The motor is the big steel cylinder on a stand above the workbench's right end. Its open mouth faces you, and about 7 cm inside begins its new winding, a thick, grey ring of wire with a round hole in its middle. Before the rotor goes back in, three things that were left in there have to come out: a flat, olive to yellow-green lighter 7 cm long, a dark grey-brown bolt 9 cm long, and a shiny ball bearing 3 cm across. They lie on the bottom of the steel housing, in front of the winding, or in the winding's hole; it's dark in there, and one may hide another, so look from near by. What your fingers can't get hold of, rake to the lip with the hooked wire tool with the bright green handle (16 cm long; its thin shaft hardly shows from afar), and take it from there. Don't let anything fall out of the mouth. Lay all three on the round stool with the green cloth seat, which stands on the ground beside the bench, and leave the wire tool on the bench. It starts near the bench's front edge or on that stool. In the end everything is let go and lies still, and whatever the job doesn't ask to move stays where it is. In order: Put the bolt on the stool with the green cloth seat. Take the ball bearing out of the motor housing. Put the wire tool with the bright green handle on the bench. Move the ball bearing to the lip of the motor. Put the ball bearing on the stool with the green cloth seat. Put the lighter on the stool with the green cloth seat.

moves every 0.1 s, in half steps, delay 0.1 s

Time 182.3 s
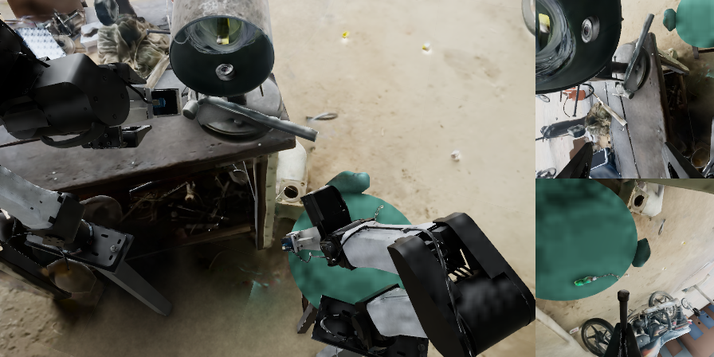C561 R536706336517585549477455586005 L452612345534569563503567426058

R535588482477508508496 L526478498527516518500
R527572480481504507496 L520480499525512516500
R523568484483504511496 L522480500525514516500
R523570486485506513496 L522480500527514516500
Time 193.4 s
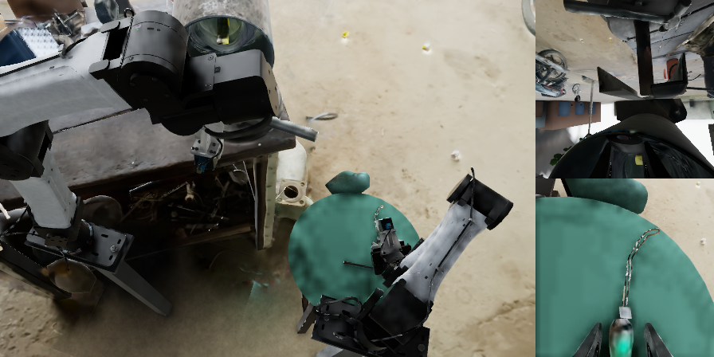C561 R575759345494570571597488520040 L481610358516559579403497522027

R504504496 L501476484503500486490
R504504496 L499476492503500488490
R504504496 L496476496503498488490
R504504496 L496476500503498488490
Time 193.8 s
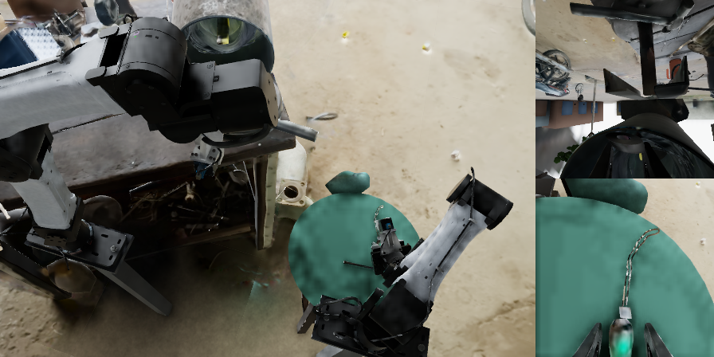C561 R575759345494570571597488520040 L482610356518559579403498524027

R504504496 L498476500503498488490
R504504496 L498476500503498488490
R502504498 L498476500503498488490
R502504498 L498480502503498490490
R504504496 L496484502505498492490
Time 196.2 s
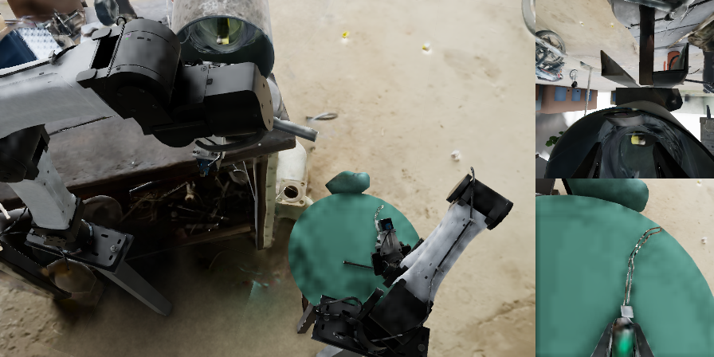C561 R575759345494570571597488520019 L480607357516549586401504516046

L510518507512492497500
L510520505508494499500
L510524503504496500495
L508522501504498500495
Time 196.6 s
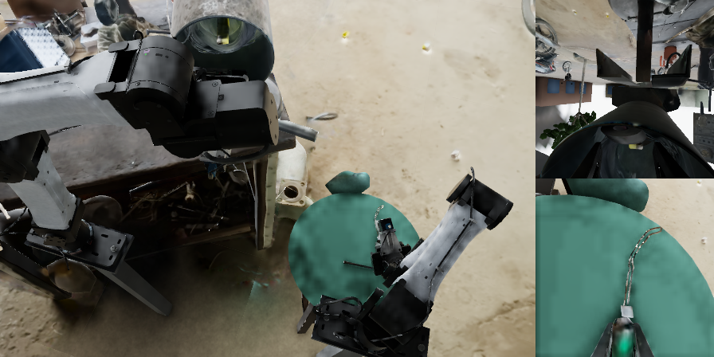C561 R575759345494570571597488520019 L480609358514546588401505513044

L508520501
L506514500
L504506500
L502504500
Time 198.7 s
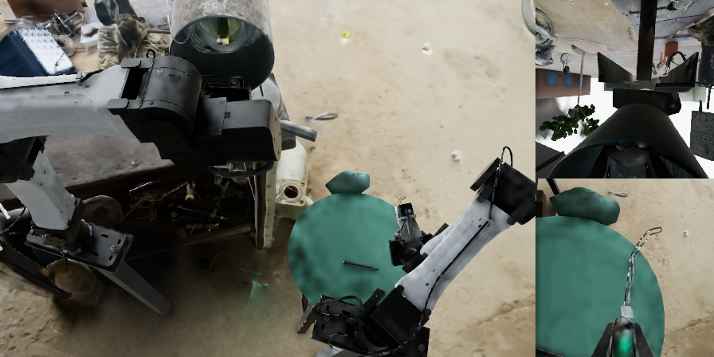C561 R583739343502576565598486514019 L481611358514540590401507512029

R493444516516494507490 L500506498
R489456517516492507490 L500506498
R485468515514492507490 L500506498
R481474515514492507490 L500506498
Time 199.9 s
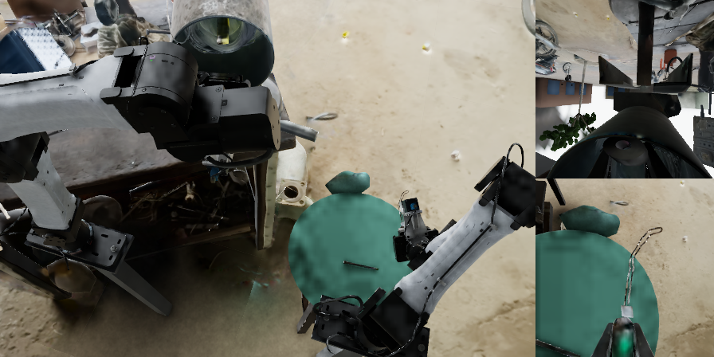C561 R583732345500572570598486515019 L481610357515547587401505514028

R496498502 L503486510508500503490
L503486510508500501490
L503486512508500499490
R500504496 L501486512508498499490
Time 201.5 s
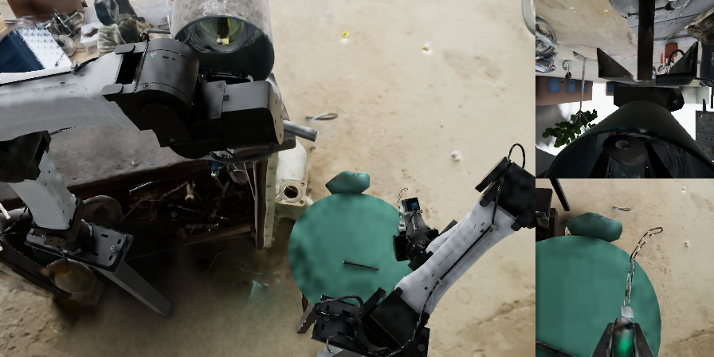C561 R583732345498571571598487516019 L482609359514544589401503514028

R498502498 L496496500
R498504496 L496496500
R500502496 L496496500
R500502498
hold
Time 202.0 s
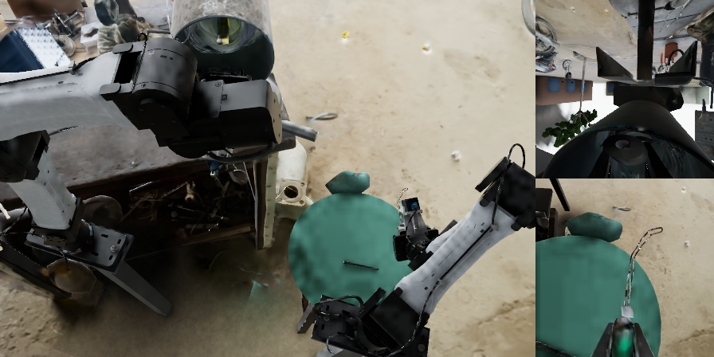C561 R583732345498571571598487515019 L481608359514544589401504514028

hold
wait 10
L502504500494504502490
L502508504490510503490
L504512506484516503490
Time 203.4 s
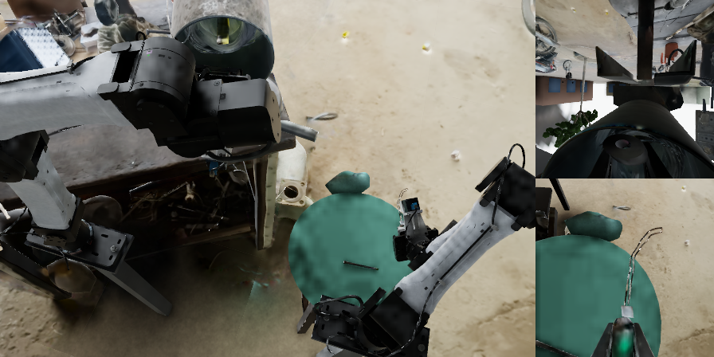C561 R583732345498571570598487515019 L481609359515546587401502516028

L503512508480520503490
L508512505482518499490
L514516499486516499495
L516520495490512501500
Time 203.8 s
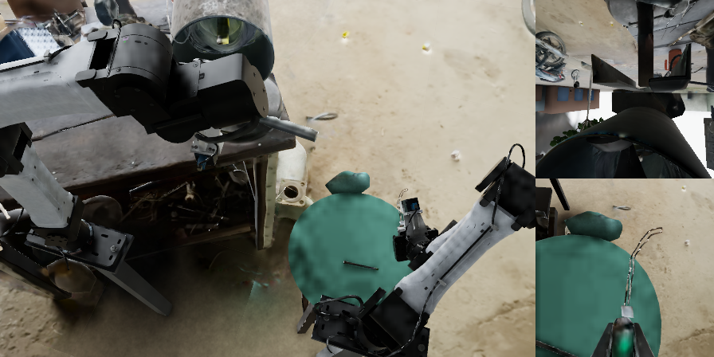C561 R583732345498571570598487515019 L479610361520551583402502522000

L518516495492508499500
L500500500500500500500
L500500500
hold
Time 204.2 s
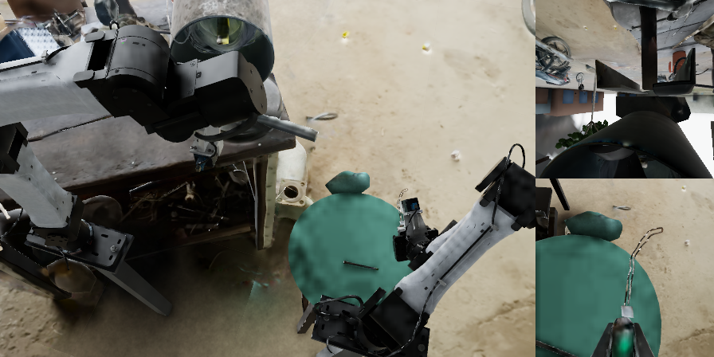C561 R583732345498571570598487515019 L480611361521552583403502524000

hold
L500490500
L500480502
L502468502
L504468500498498498500
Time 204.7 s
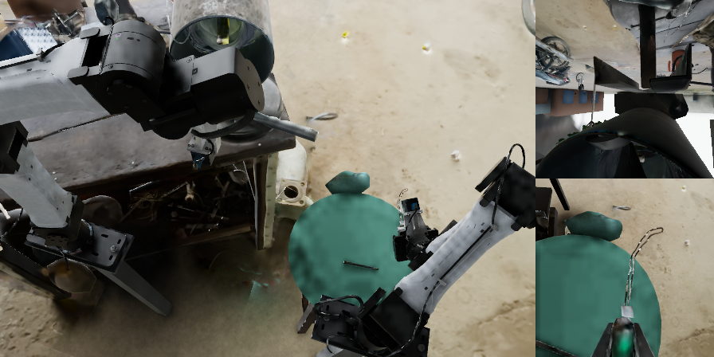C561 R583732345498571570598487515019 L479607360522552583403503524000

R476486498500498500490 L507484486497496492500
R454470495500494500490 L506496472493492483500
R436452496500490498490 L507502464492488475500
R439434508506490494490 L509498459490488471500
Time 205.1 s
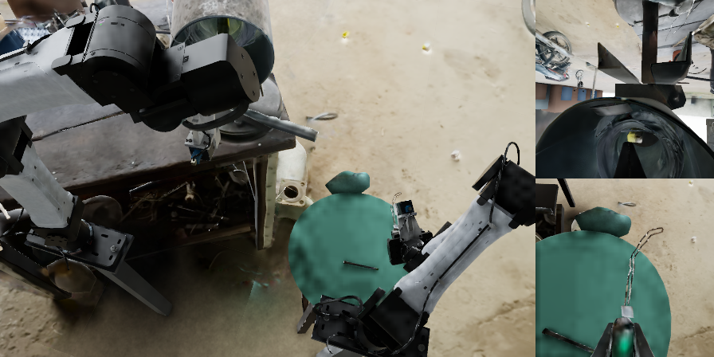C561 R574731341493574567598492519019 L479604358524552582403510522000

R449426516511490493490 L507498460490486467500
R473444518511496493490 L506500474494486475500
R469448514508498495490 L504502476492486475514
R461448511506496496490 L504500478492484473506
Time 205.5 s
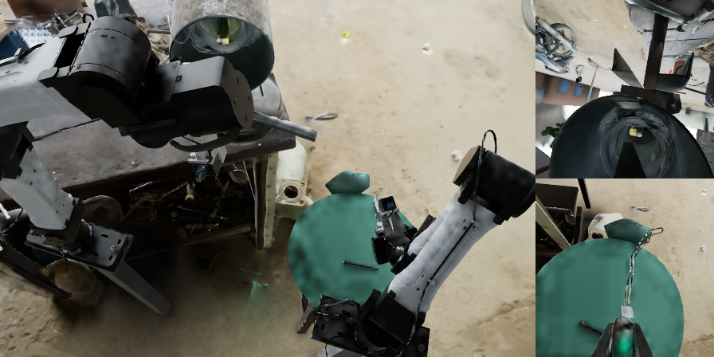C561 R564723341489573567596490526019 L479604352527552581404524516006

R447436512508494495490 L504498472490486469500
R463450509506496496490 L504498478492488475500
R460456505504498498490 L499500482492488475505
R454458501500498500490 L495498486490486473505
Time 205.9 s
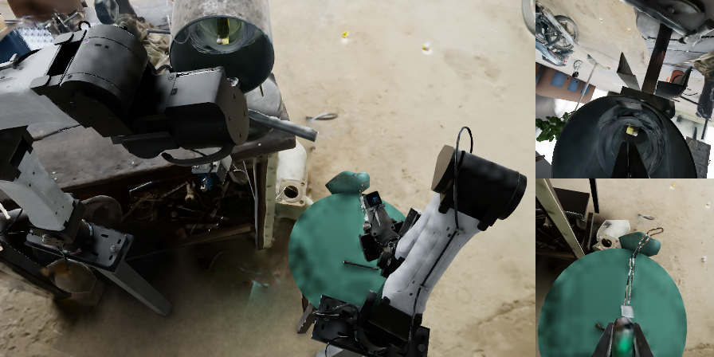C561 R555715341486572568594487532019 L479604349528553580407535510004

R438446500502496500490 L491498481488486469505
R458458501 L491498485490488475500
R460466495498502504490 L487496487488488473506
R455470489494502504490 L485498489486488471505
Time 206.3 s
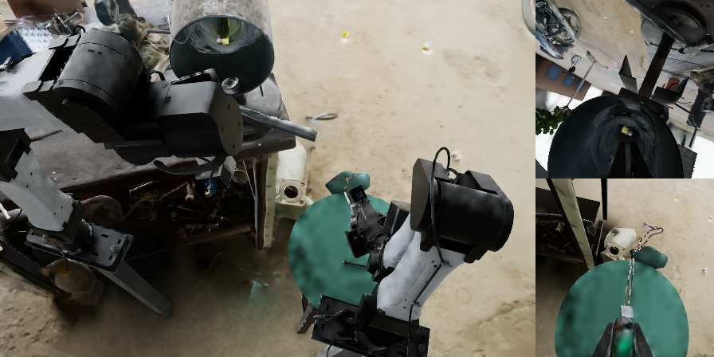C561 R547708341484571569592486536019 L478604347530553579411545504009

R435456487496496502490 L483500487484486469500
R455468491 L489500487486490475500
R461478483490504503490 L493500485484490473506
R458482477486504503490 L491506483484490473506
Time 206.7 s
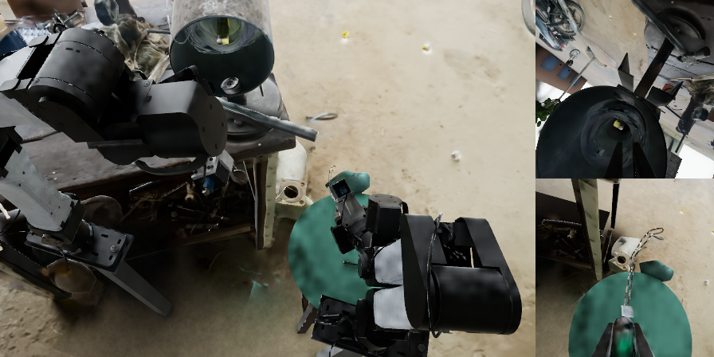C561 R537701340479570569590485542019 L475603346532553579416555497013

R439462484492500501490 L489506481480488471500
R458462499 L493504483484490473500
R464462503496506500490 L491502485482490473505
R460462501494504500490 L489506485482488473505
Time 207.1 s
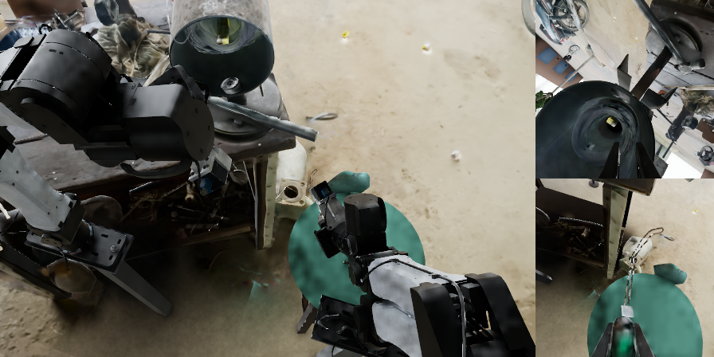C561 R527697337475572565587487547019 L472603344534553577423563491018

R440444504500500500490 L487504483478488468500
R455446513 L491504485482490473500
R455450515504504502490 L489504487482490473500
R451454517502504502490 L487504489480488473500
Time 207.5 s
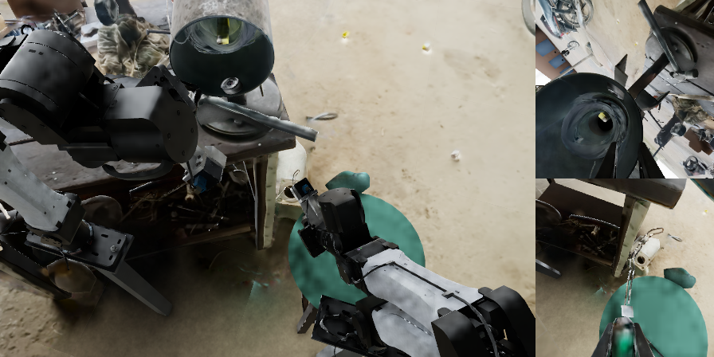C561 R518692336473574562584487553019 L469603343536554576431570483020

R428444519506498502490 L485504489478486468500
R444446522508500505490 L491504489482488475500
R446448528510502505490 L489504491482488475508
R440452530508500505490 L484506493480486475508
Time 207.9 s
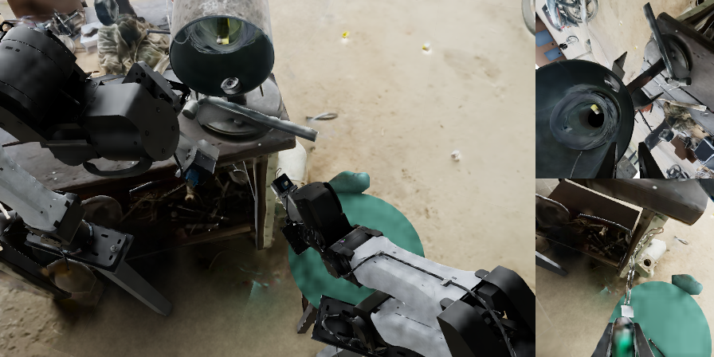C561 R507688336470575558580487558019 L466603343538555575442577473025

R418448532508496505490 L478508494478484472500
R434448531510498507490 L482504493482488477500
R433450535511498509490 L480506497479488479500
R429456537510496507490 L476508498479486479500
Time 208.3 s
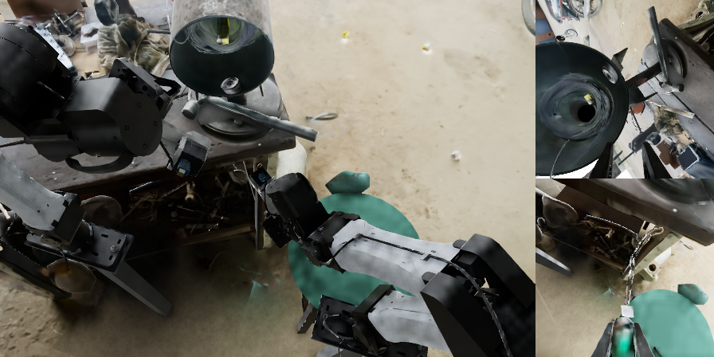C561 R498685338467576557577487562019 L462603343539555573451580466027

R411458540510492507490 L470510502478484476500
R427454537511494509490 L478506500481486481500
R427454539513494511490 L476506502479486481505
R421454543513494511490 L475508506479484481505
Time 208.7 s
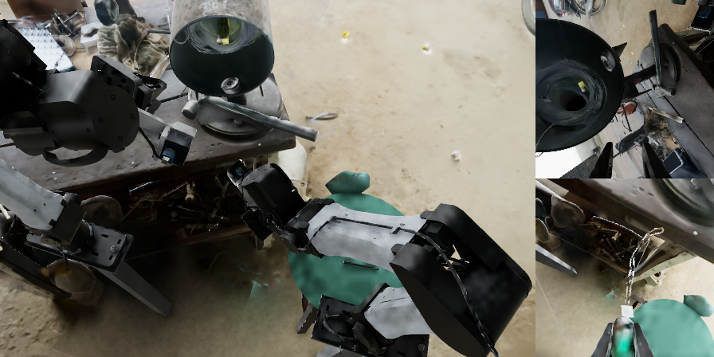C561 R489685340465577553573487567019 L458603344540557572461581457029

R400456549511490511490 L469510508475482478500
R417454542513492513490 L476508504481484483500
R419452544513492513490 L476506502479484481500
R415456542511490513490 L476510504479484481500
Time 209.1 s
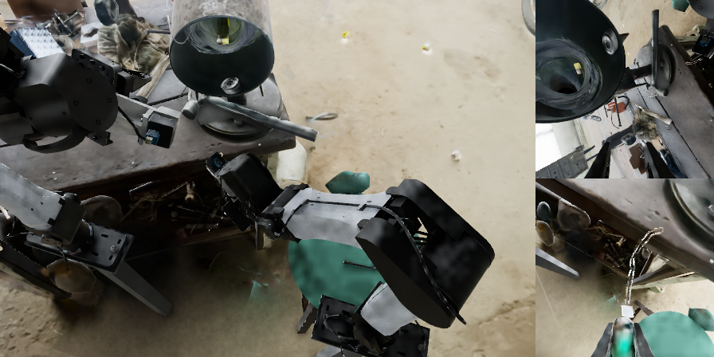C561 R478684345463577552571487570019 L452603346540559570472581448031

R396458549511486513490 L470510506477482478500
R417460538511488511490 L476508504481486483500
R419464538509488511490 L478506502479486481505
R415464542509490511490 L478510504479484481505
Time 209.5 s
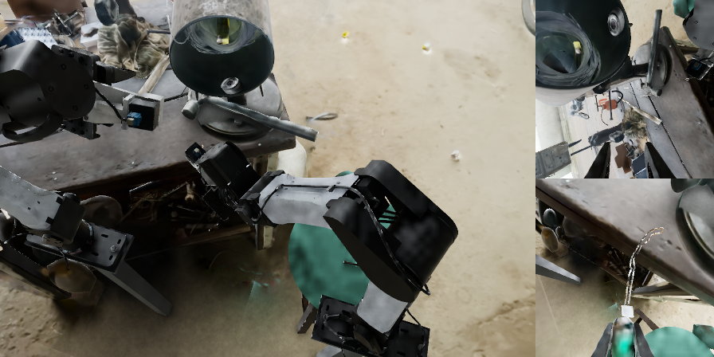C561 R466684351460576551567487573019 L446603348541560569485578440034

R400466551509488509490 L474510506477482480500
R421468537507490509490 L482508503481486483500
R427472537508492507490 L482506501479486481500
R427476541506494506490 L480508503479486481500
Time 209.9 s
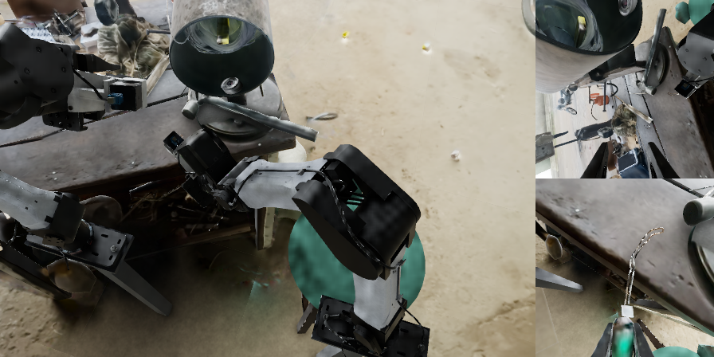C561 R457683357457575550565487575019 L442603349541562567495575434036

R412478552506492506490 L474508504475484478500
R431478539506494506490 L484506501481488481500
R433478539506494506490 L492504497481490483505
R429480543506496504490 L496504498483492483505
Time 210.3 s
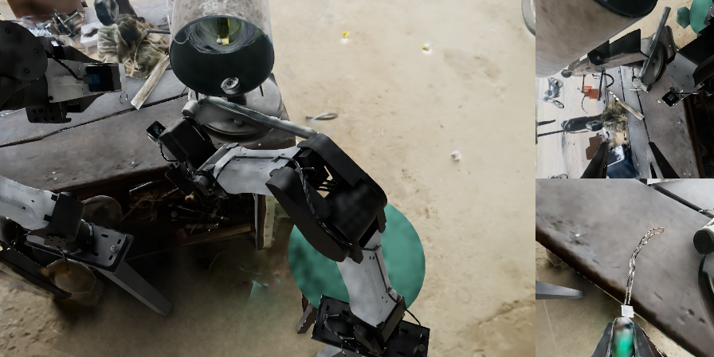C561 R447685364456575550564487575019 L435603351541563566506570429038

R414480554506496506490 L496506502481488483500
R433480539506496504490 L500502498485492483500
R437482538506496504490 L510500495489496485500
R437482538504496504490 L521500493491500489500
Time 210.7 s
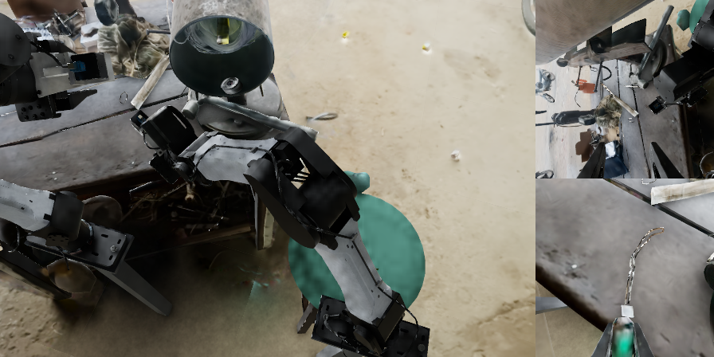C561 R438686371456574550564487576019 L432604352540565565513566426040

R429482545506496504490 L523500494493500489500
R437484540504496504490 L520498495495500492500
R458482523 L520498495495500492500
R465482518 L516498497497500492500
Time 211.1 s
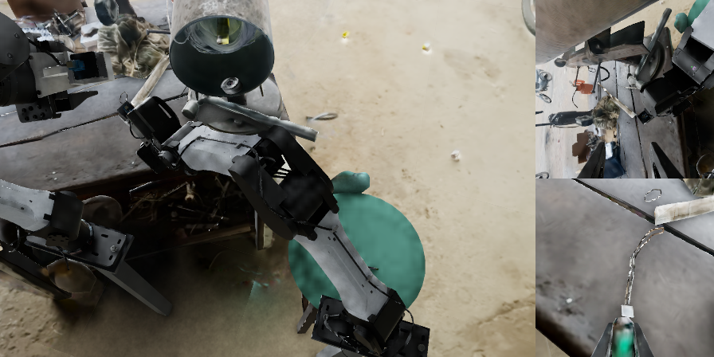C561 R430687378455574550564487576019 L433604351541565564514565425040

R465480516 L514498497496500496500
R460478521506498504490 L510500499
R465480518506498504490 L506500498
R469480514506498504490
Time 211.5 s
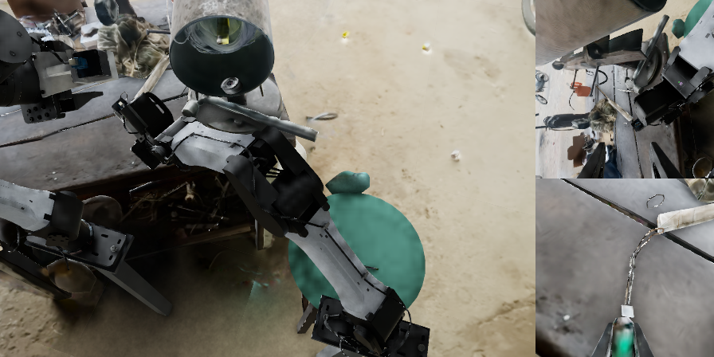C561 R427688380455574550564487576019 L435604351542565563515563424040

R469478514506498504490 L498496500
R467476516506498504490 L496496502
R467474516506498504490 L496496502
R471476512506498504490 L496496500
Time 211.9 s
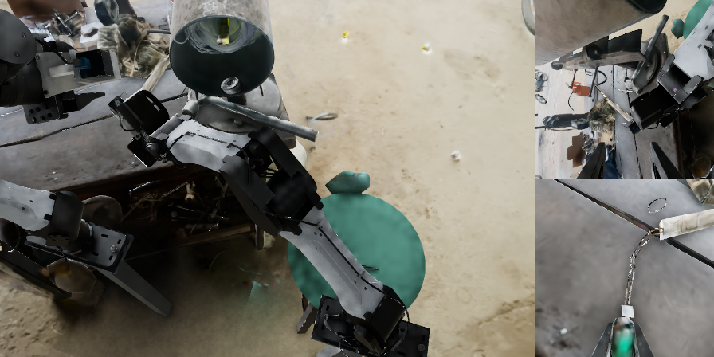C561 R424688382456574550564487576019 L435604351542566563515563424040

R477476506506498504490 L496496500
R482478503506498504490
R482476503506498504490
R482474505506498504490
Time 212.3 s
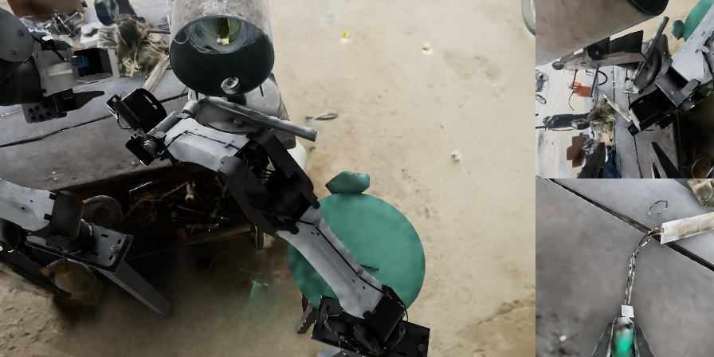C561 R423688382456575549564487576019 L435604351543565563516563424040

R482474505506498506490
R484476505506498506490
R490484503504498504490
R492486505
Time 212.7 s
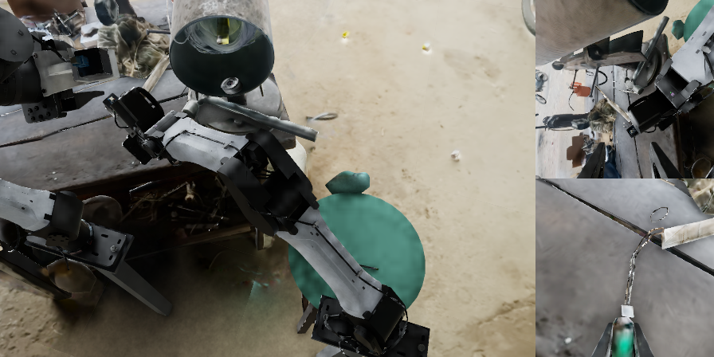C561 R422687382455574550563487576019 L435604351543565563516563424040

R494488506
R496492504
hold
hold
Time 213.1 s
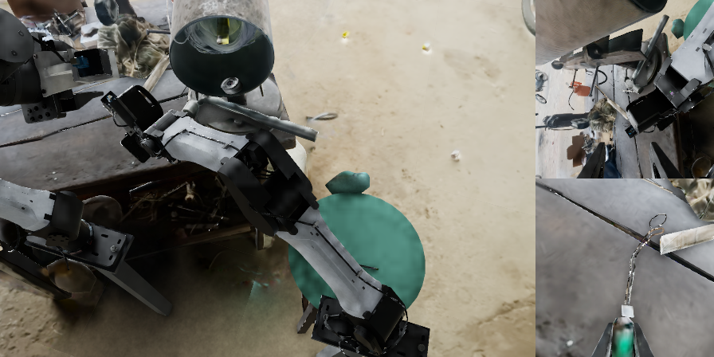C561 R421685383454573551563487576019 L435604351542566563515563424040

hold
hold
hold
hold
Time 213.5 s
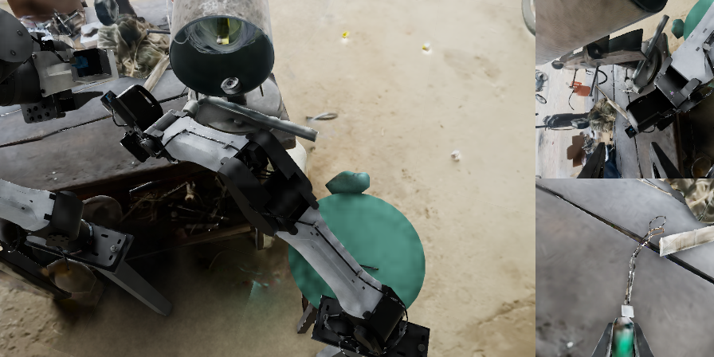C561 R421685383453572551563487576019 L434604351542565563516563424040

R502518498
R502536498
R502540498
R504542496
R506536496
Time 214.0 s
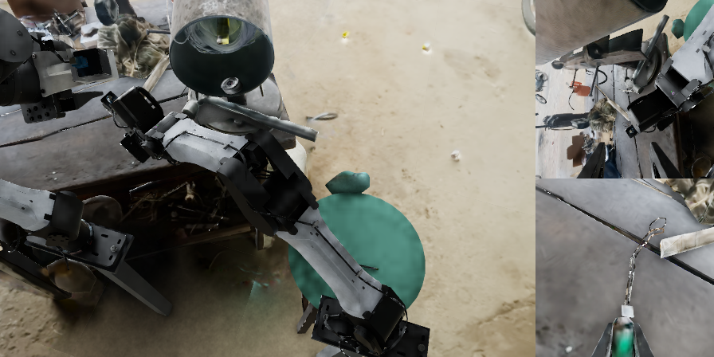C561 R421687383452571552563487576019 L434604351542565563516563424040

R506530494
R506528494
R506528494
R508528495498500496520
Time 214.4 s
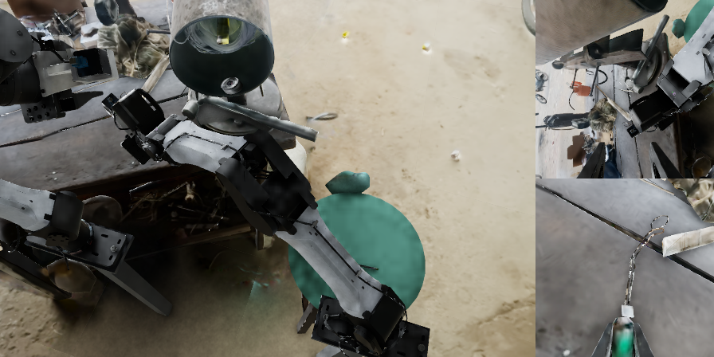C561 R420687383452571552563487576019 L434604351542565563516563424040

R508528495496500496520
R508528495496500494517
R508526495496500496500
R506524494496500496500
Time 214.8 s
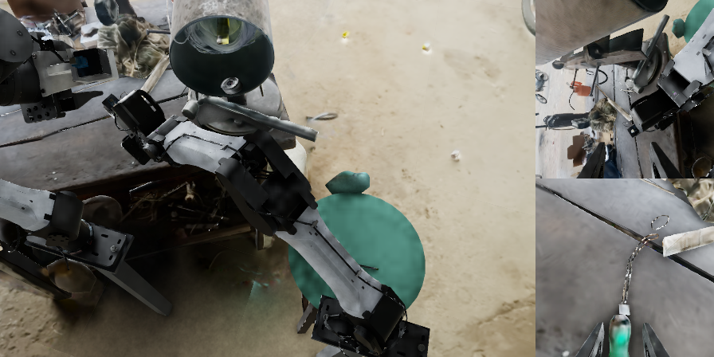C561 R421689383452571552563487576037 L434604351542565563516563424040

R506522494
R511492489
R515464483
R535442462
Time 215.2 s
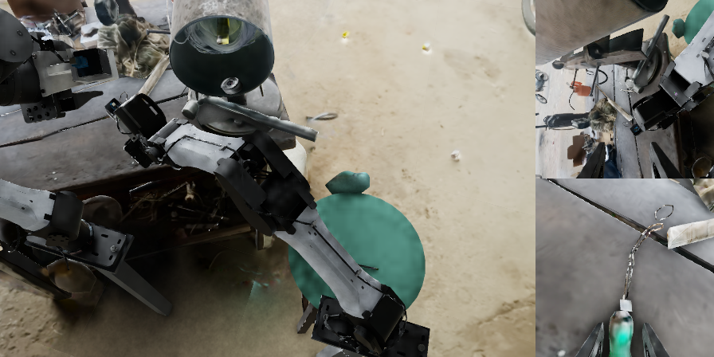C561 R422691382453572551563487576037 L434604351542565563515563424040

R556424444500500500500
R567420435504500502500
R560418442509500509500
R551418453513500515500
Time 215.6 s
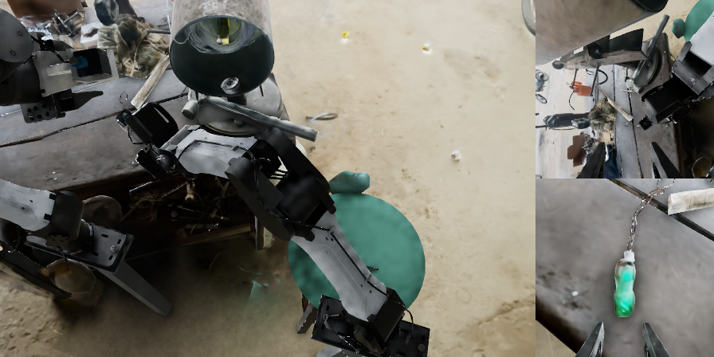C561 R433689371456576547562487578037 L434604351542565563515563424040

R528426476513500515500
R528426476515500517500
R534426470515498517500
R553430456513498515500
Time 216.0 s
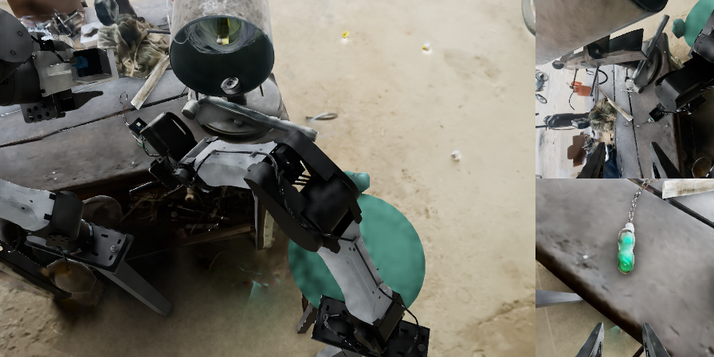C561 R444687363455575548562487578037 L434604351542565563516563424040

R530426474513498515500
R526422476515500517500
R532428470515500517500
R553438454513500513500
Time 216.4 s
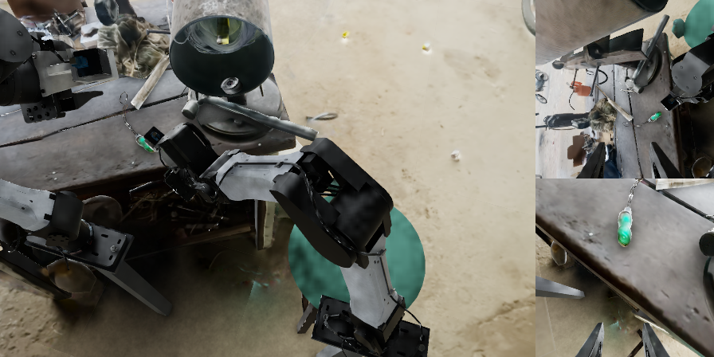C561 R452683356453573550561487578037 L434604351542565563515563424040

R534438470513500513500
R530426476515502515500
R536422474515502515500
R555422462513504513500
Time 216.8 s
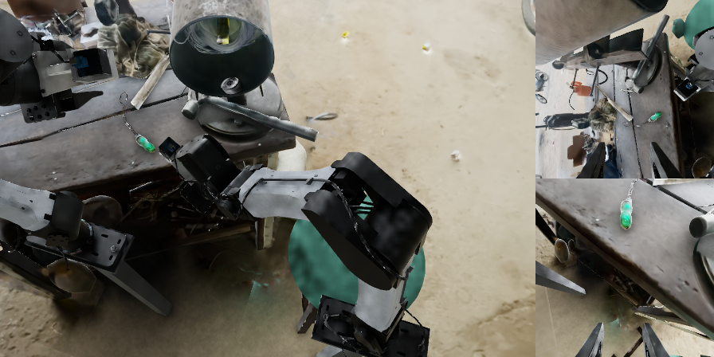C561 R458679350450570551561487578037 L434604351542565563515563424040

R538428477513504513500
R548414475515510513500
R565408466515514513500
R585388458517520513500
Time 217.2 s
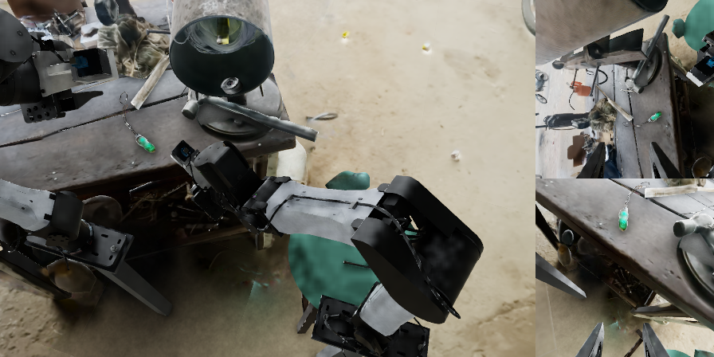C561 R465670344448565555563485577037 L434604351542565563516563424040

R589370462517524517500
R588370468515528515500
R592384468511530511500
R586390480508530507500
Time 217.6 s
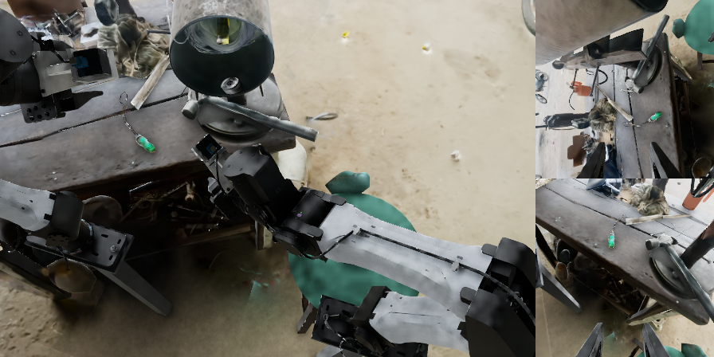C561 R478647337447552567571484569037 L434604351542565563516563424040

R577376495507532509500
R555356522509532511505
R542350537509532513505
R529356550507530511500
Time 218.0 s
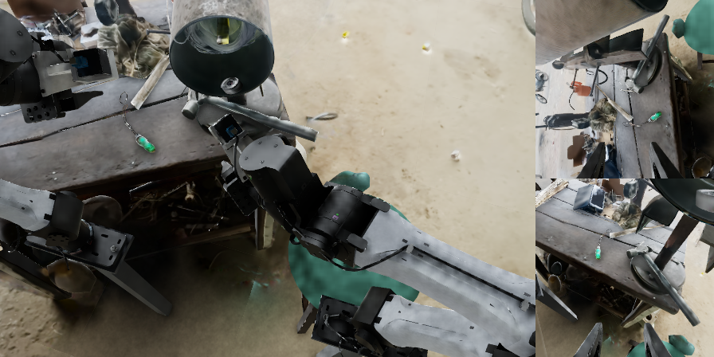C561 R482628339451546574578485561041 L434604351542565563515563424040

R522364560505530508500
R518382555503528508500
R519394547503524508500
R522430526504518506500
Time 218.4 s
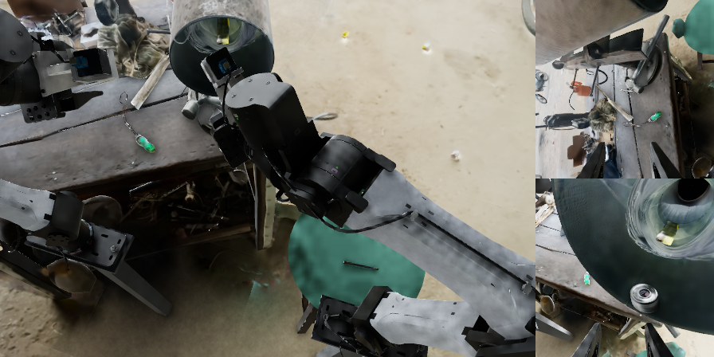C561 R481608349458542581585486551042 L434604351542565563516563424040

R525458510502514504500
R528478498500512504500
R524476498502510504500
R522472500504510506500
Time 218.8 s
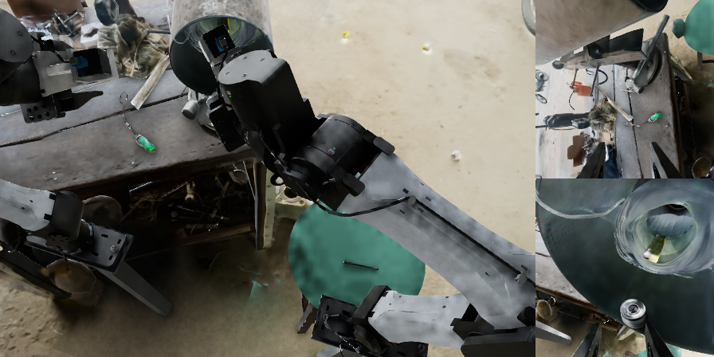C561 R482608350460543581585486550042 L434604351542565563516563424040

R522468502504510506500
R518470499504508506500
R514476499504504506500
R510488499
